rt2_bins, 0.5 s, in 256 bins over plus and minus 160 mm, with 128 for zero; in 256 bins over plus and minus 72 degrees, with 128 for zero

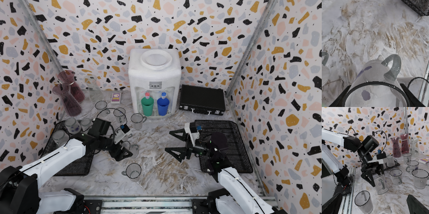R 209 -99 258, 25 97 0, 93 -24 -27, 98. L 239 106 110, 19 -67 -72, -79 -54 29, 73. Camera -127 -31 872, 65 -3 -76, -1 -100 4

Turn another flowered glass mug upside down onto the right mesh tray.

0 128 128 128 128 128 128 0 119 86 179 66 158 117 116
